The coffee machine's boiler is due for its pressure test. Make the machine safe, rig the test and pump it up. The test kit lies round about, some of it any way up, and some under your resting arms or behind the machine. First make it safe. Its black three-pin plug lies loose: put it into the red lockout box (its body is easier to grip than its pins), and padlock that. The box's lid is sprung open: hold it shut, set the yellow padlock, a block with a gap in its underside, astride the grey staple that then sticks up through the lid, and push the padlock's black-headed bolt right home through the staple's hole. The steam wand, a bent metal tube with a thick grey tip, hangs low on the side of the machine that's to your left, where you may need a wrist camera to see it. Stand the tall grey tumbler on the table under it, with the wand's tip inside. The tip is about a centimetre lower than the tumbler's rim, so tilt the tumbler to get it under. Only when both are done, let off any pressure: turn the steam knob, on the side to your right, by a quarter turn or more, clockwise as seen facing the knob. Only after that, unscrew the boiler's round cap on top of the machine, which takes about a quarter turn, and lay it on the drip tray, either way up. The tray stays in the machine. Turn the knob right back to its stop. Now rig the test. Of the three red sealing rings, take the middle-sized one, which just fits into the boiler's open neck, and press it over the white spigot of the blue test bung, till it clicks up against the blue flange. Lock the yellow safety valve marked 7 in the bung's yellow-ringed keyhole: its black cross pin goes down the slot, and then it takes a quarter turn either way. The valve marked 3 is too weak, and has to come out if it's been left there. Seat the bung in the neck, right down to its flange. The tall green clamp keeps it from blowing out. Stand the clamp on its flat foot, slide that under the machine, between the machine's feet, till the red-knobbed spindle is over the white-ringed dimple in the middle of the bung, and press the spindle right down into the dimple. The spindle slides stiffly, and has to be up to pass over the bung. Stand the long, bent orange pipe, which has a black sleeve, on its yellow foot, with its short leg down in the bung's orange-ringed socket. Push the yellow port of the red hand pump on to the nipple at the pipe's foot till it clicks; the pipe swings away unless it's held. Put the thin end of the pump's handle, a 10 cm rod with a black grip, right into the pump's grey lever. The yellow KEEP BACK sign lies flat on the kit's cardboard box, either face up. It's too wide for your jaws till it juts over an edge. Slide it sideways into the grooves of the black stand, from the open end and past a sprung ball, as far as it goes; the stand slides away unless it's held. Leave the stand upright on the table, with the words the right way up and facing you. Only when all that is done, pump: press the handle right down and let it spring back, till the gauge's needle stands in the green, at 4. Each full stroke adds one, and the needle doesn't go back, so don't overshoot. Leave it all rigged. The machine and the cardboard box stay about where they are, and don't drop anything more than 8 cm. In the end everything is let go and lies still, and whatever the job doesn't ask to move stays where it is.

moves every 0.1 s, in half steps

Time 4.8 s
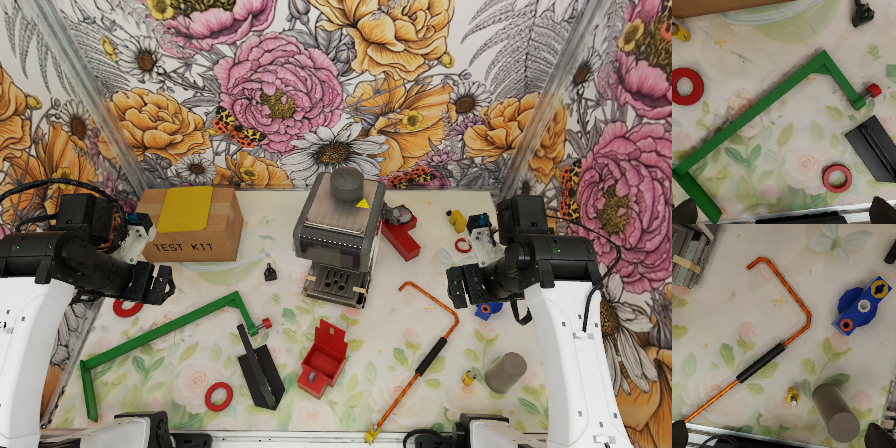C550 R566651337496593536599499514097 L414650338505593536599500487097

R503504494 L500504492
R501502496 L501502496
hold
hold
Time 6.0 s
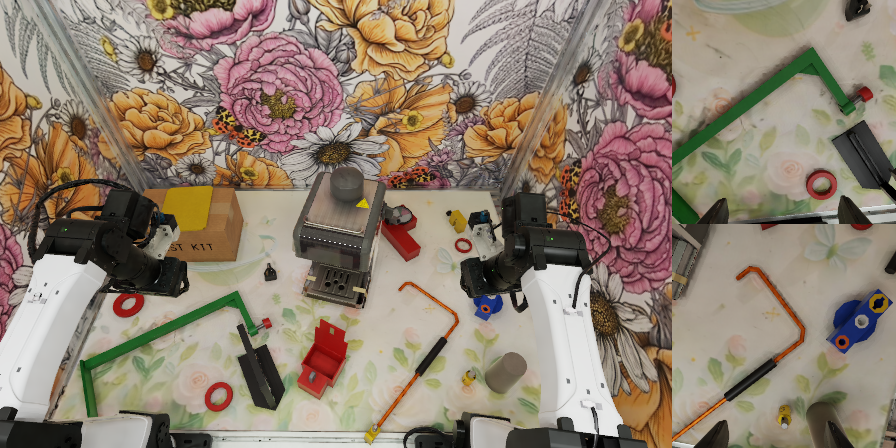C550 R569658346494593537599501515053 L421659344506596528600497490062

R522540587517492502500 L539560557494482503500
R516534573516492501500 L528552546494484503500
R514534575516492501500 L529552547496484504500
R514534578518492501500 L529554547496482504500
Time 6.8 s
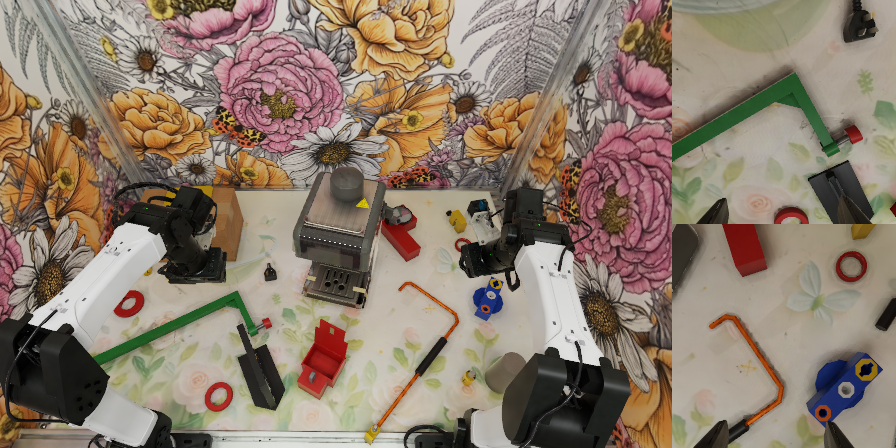C550 R575669366490589545598501520053 L433676358503598518600497502062

R520540586517492502500 L542552554494484503500
R517538569514494503500 L533542546497488503500
R516536570514494503500 L535540547499486504500
R517532575518492501500 L536540549497486503500
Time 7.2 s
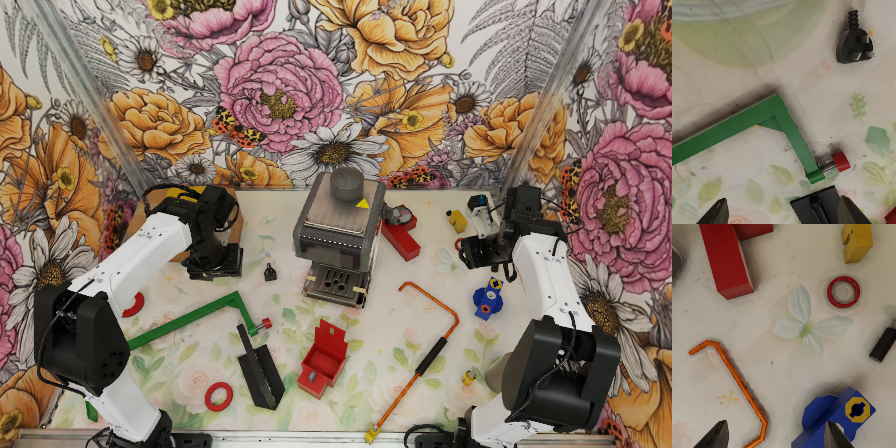C550 R578676375487586549597501522053 L438683365502599513600497507062

R520540586518492501500 L545550554496484504500
R516532570516494501500 L535546542496488504500
R516526573518494501500 L533548538494486503500
R517518580521494501500 L535546542494486503500
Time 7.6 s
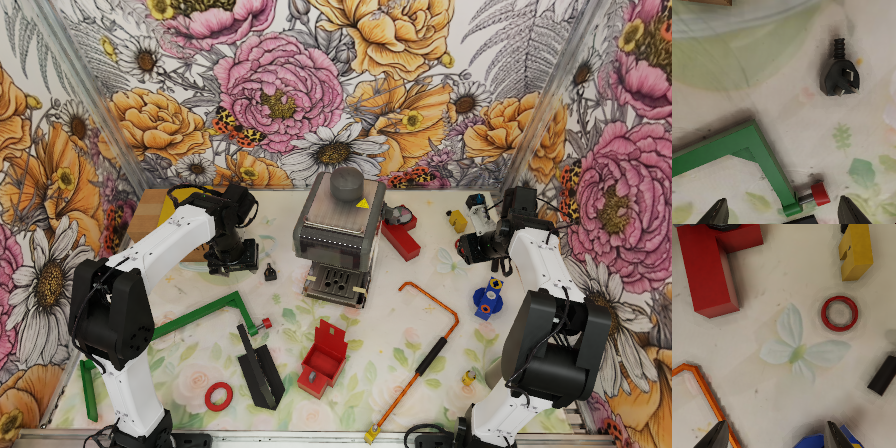C550 R581683384485585551597502525053 L444691373501599510599498513062

R525524593521494501500 L545552551493486502500
R520520577518494501500 L538546536492490503500
R519522576518494501500 L537550530492488503500
R517520577520492502500 L539550532490488502500
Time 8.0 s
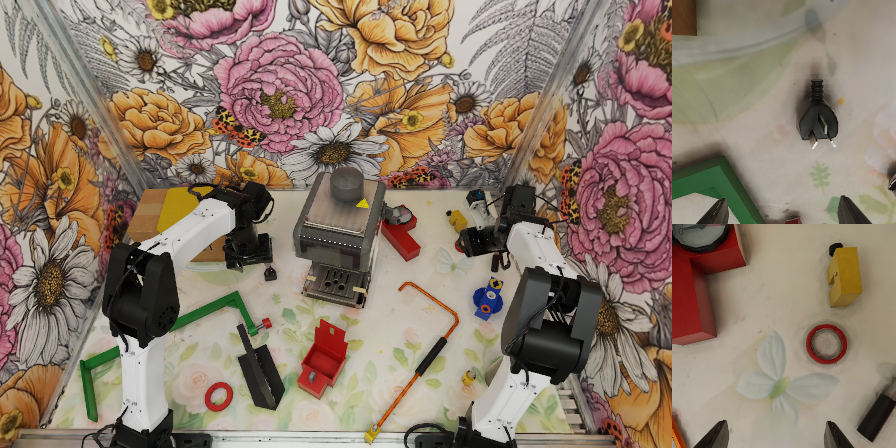C550 R584688395483582555596502527053 L450698381501600508598498518062

R522524590521492501500 L546556539487486502500
R518522573518494501500 L536550523486488503500
R517524572518494501500 L520536500487492505500
R517524577518494501500 L505516483490496504500
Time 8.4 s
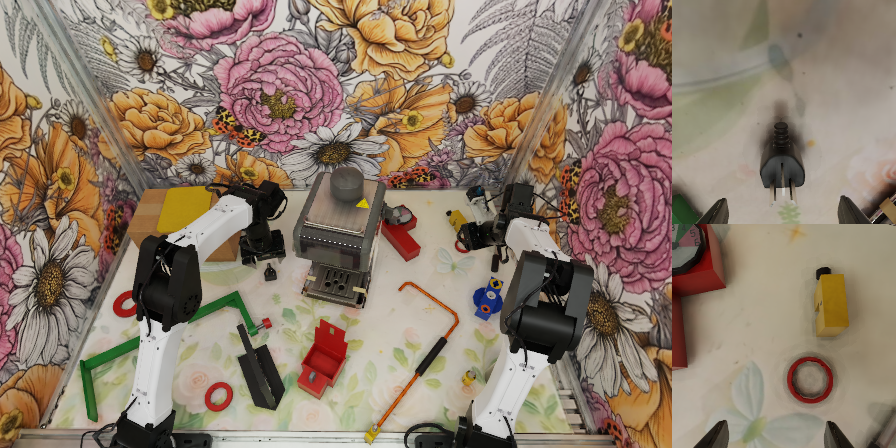C550 R587694405481579559596501530053 L455705387502600505597497523062

R522526587520494502500 L501504482493498504500
R518524570517494502500 L501504484494498506500
R514522558516494501500 L501504487496498504500
R511514552516494501500 L501504487496498504500
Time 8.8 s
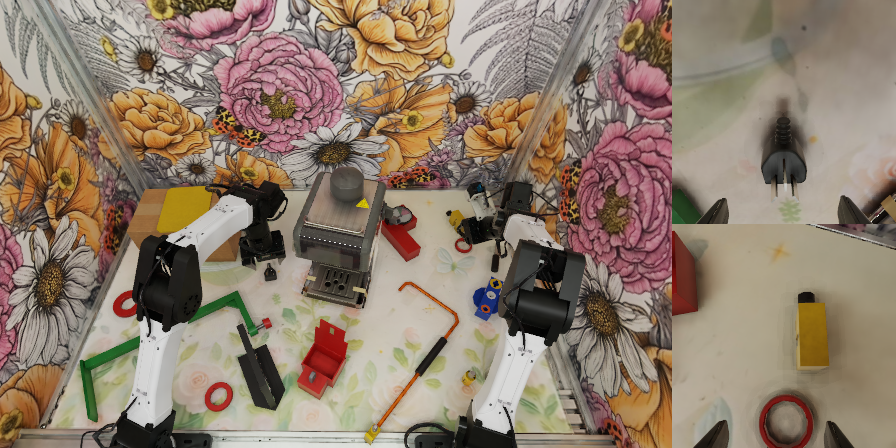C550 R590699414479575562595501531053 L455705386501600503597498524062

R510510554516494501500 L501504490
R509512548513496501500 L500504492
R508514538510496501500 L497504494
R506512531508496500500 L497504497
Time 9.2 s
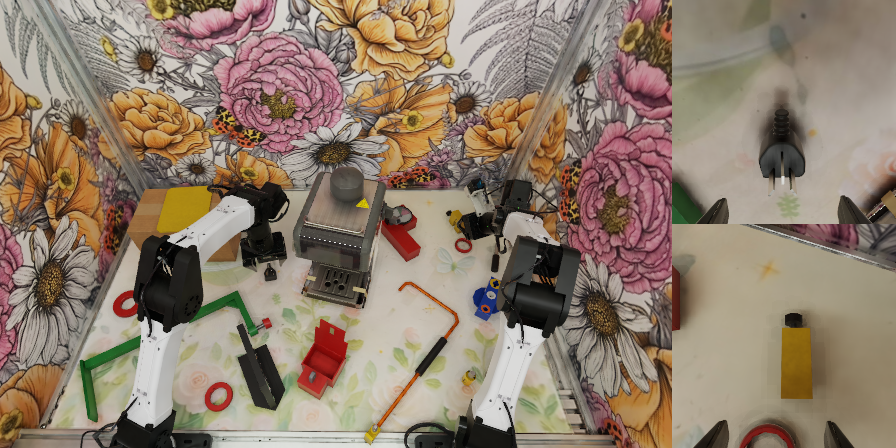C550 R591700420477573565594500533053 L456705385501600502597499524062

R505510530507498501500 L497502500
R505510527507498501500 L497502500
R505512527507498501500
R506514525507498501500
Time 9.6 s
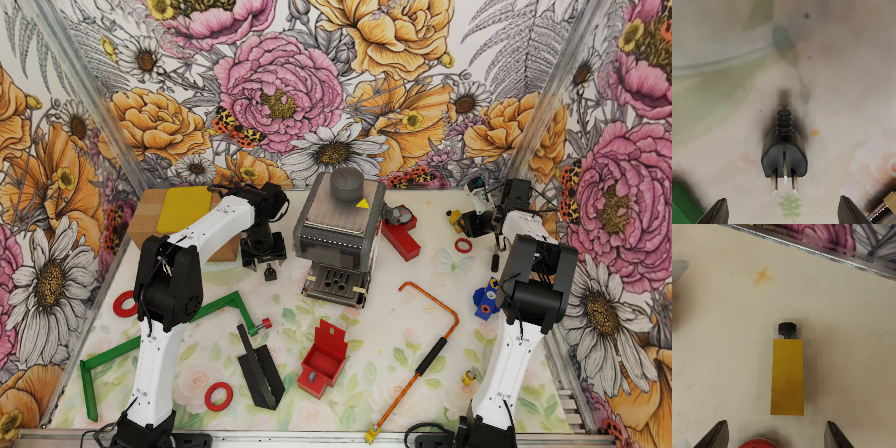C550 R592701422477572565594500534053 L456705385500600502597499524062

R505512521507498501500
R503508517507498501500
R500506514
R499504513
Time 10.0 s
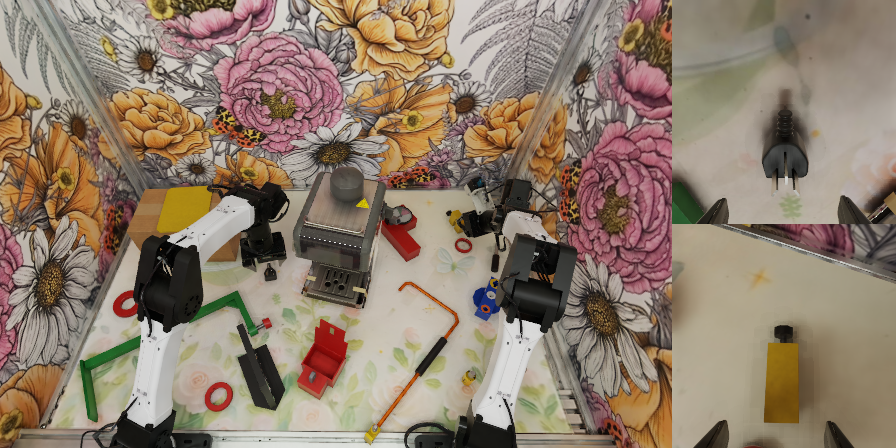C550 R593702423476571566594500534053 L456705385500600502597500524062

R500504511
R500506511
R500508508
R500504506
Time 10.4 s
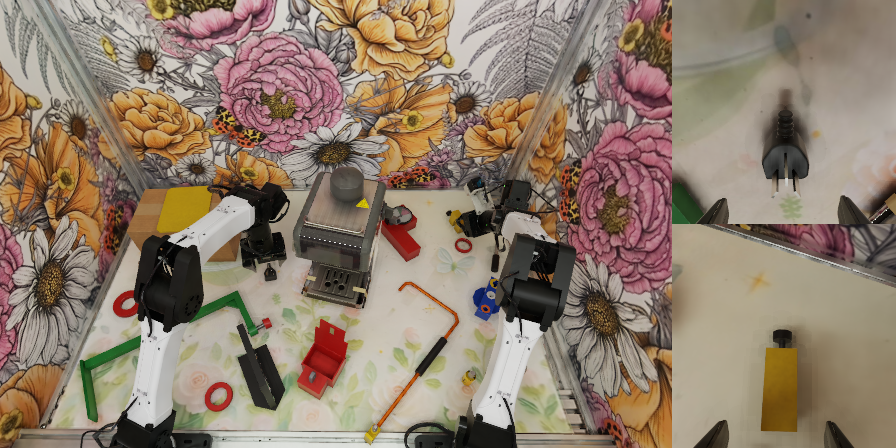C550 R592703424476570567594499535053 L456705385500600502597500524062

hold
hold
hold
hold
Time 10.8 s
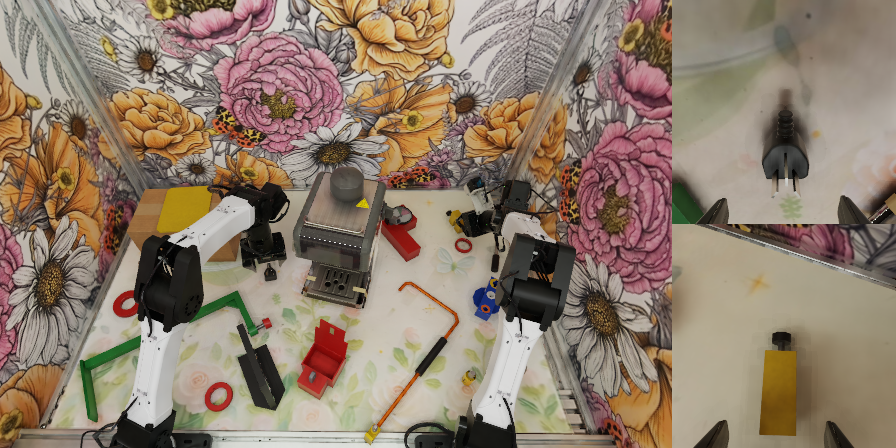C550 R592703425476570568594499535053 L456705385500600502597500524062

R496512510 L500518500
R493522519 L501532501
R492528523 L503540500
R488530521 L501546499
R489526517 L501542499
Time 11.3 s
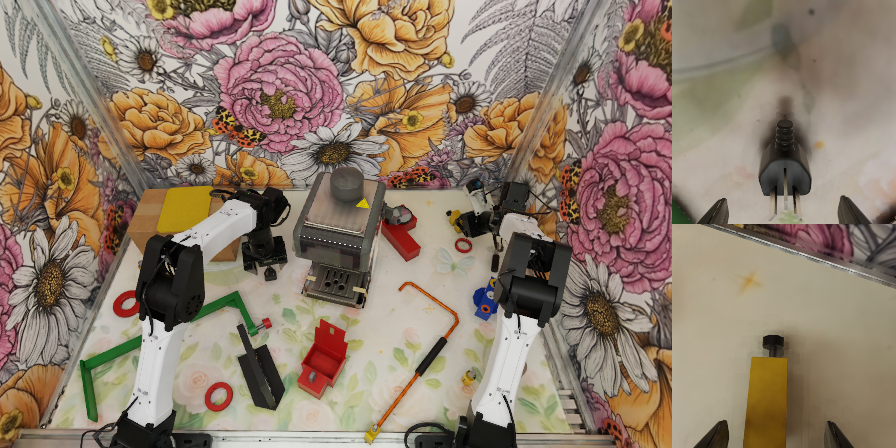C550 R593707428476569568594499535053 L456709385499600501597500524062

R489518517 L501536501
R486514517497502500500 L501530501
R483514517 L501530501
R483516514 L500530500
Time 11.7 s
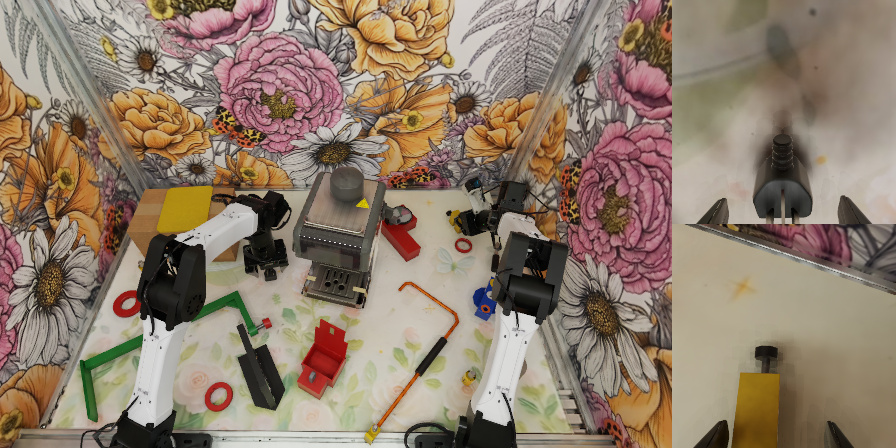C550 R593708430476569569594498535053 L456712385500600502597500524062

R483520509 L501528499
R486522506494502500500 L501526499
R487518505 L500520497
R489512503 L500516497
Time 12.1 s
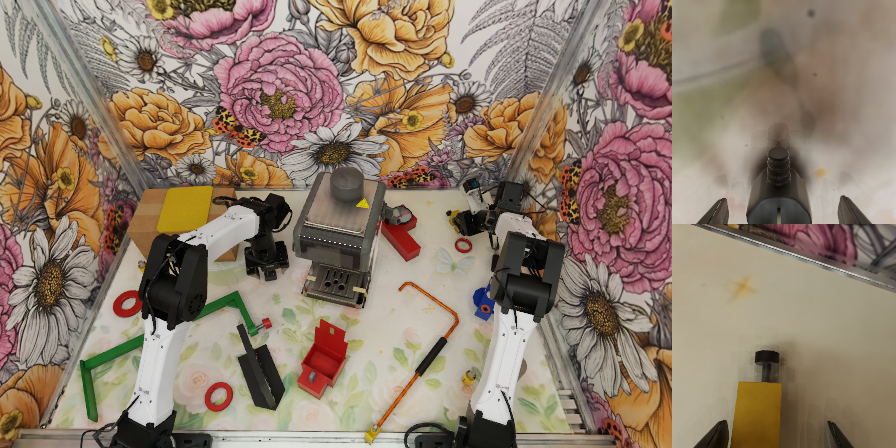C550 R593710431475569568594499535053 L456715385500600502597500524062

R490508502496502499494 L498514496500498500494
R489508500496502499494 L498512496500498500494
R489510500496502499488 L498512496499498501488
R487510499496502499488 L498510496499498501488
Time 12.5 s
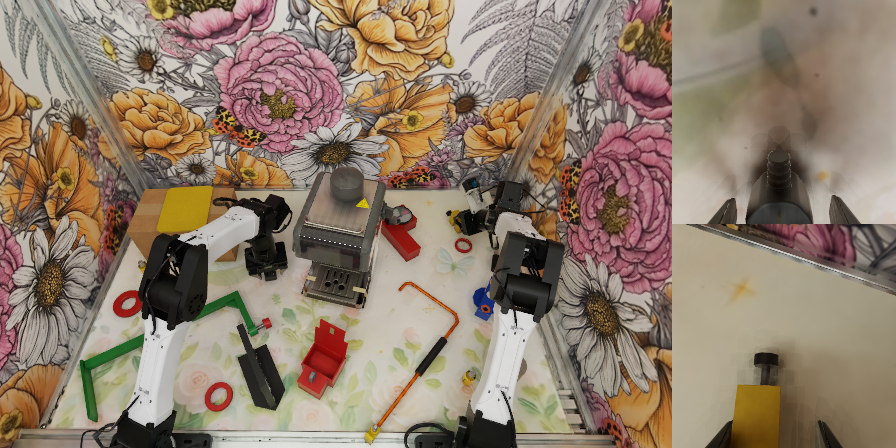C550 R592709432476569568594498535041 L456715385500600502597500524050

R490510499494502500488 L498508496500498500488
R494510497494502500488 L498506496500500500488
R500508497496502502488 L499504499500500500488
R501506496497502500488 L502496504503500500488
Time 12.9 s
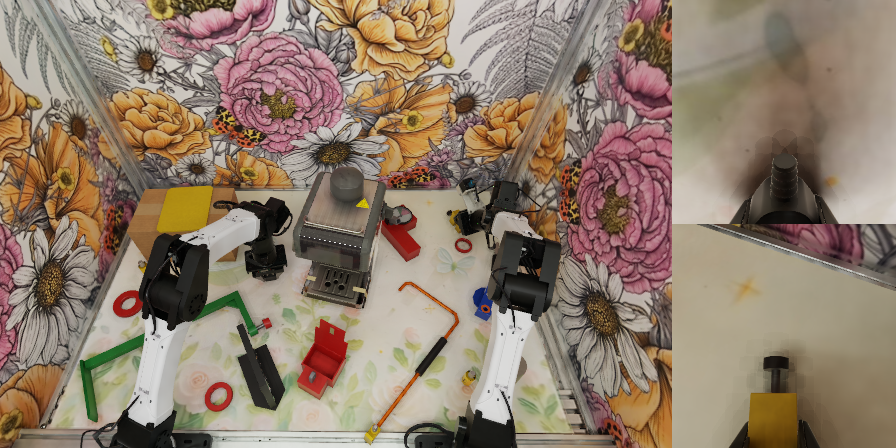C550 R591710432476570567594499535024 L456717384499600501597500524034

R501502496499500501488 L500494506503500500488
R501502496499500501488 L502494504501500499488
R501502496500500500494 L500494503501500499494
R501502496500500500494 L500494503501500499494
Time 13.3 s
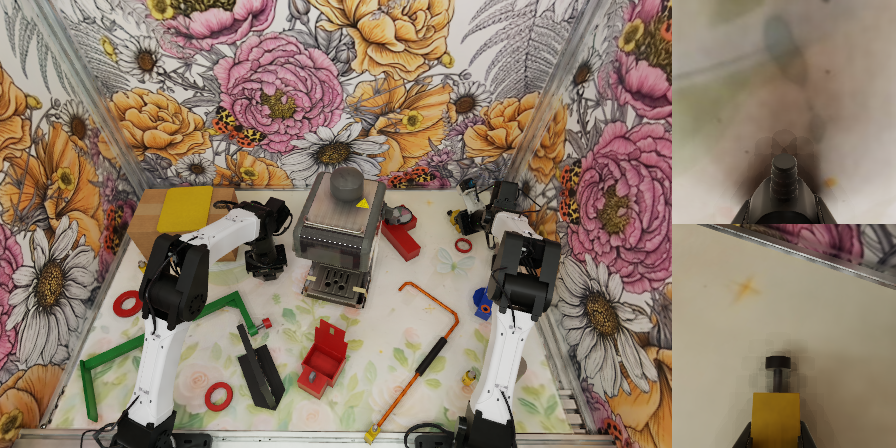C550 R591710432476570567594499535022 L456717384499600502597500524033

R501502496500500500494 L500494503501500499494
R501502496500500500504 L500494503501500499504
L500494503
L500494503
L501496501
R498502496 L503496503
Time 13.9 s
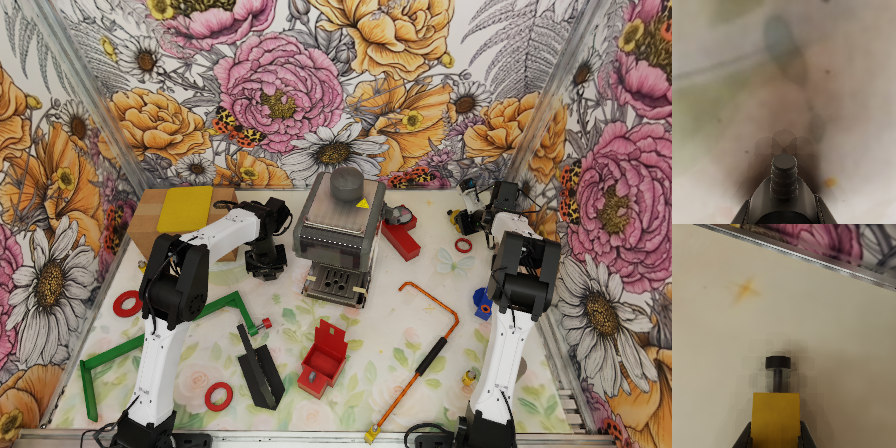C550 R591710432476569568594498535022 L456717384499600502597500524033

R498502496 L503496503
R498502496 L501496501
R498502496 L501496501
R498502496 L501496501
L501496501
R500502497 L501496501
L501496501
R497466492 L501454496
R494432489 L500412492500498500500
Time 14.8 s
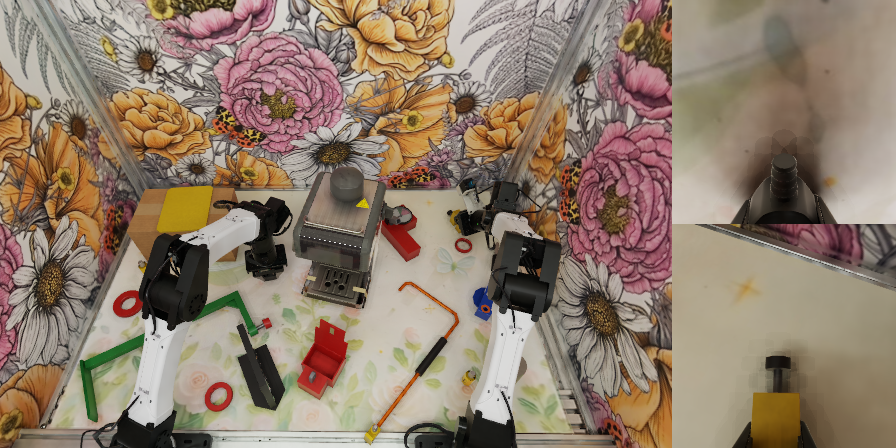C550 R591710431476570567594499535022 L456716385499600502597500524033

R485424469500502497500 L497394469499494499500
R479416461506504494500 L492390448500490497500
R475412459514504491500 L486412425494488497500
R470410468521504490500 L485434411489486500500
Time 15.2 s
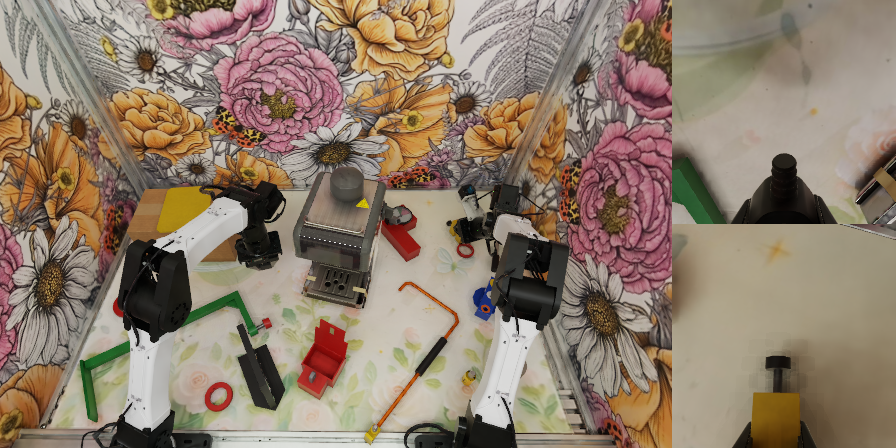C550 R587708419477576561594502533022 L455698381502600507596496528033

R467412474528504488500 L490452410486484500500
R474416484531504488500 L491464417486486500500
R474416486532502489500 L501462415489484497500
R476414488532502489500 L508458414491482495500
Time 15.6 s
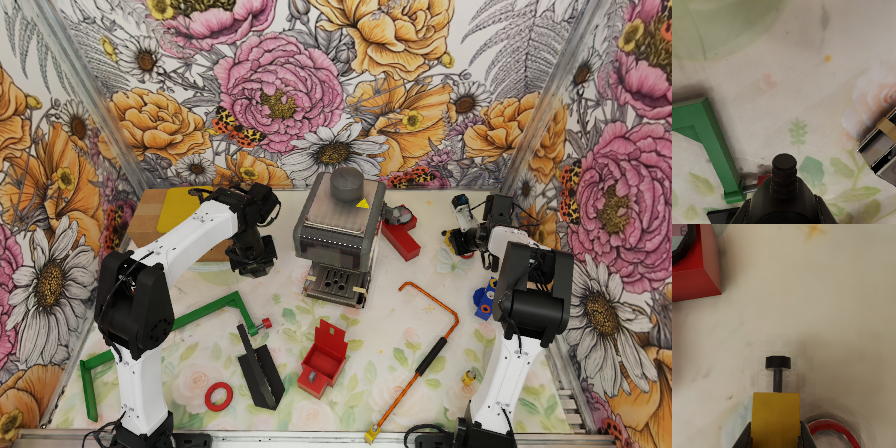C550 R581705408480576561595499533022 L455690370504600505594495534033

R476416491534500491500 L512462418493482496500
R470420488532498492500 L521464418496482493500
R467422485531496494500 L528470419496480493500
R466428481530496495500 L532474414494478492500
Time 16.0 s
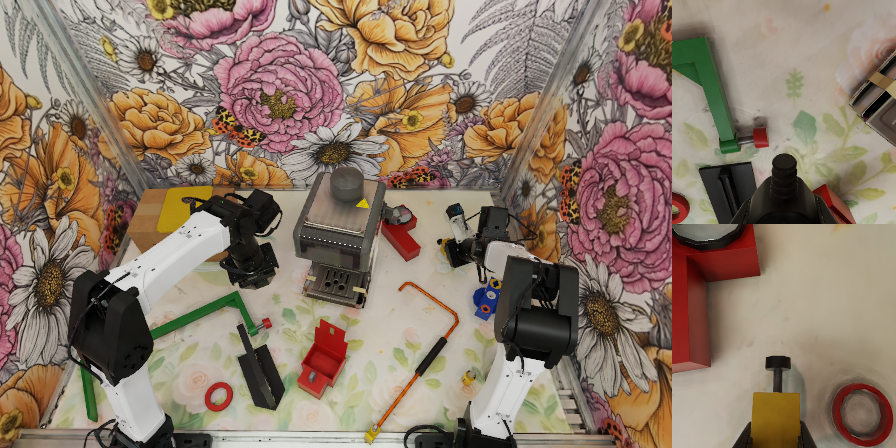C550 R575703398480575563594497534022 L459683359508599507591490540033

R461430477528494499500 L541474420498476490500
R460432475528492499500 L544476420500476489500
R457436473527490501500 L547478423500474489500
R467436494527490501500 L533488448500478492500
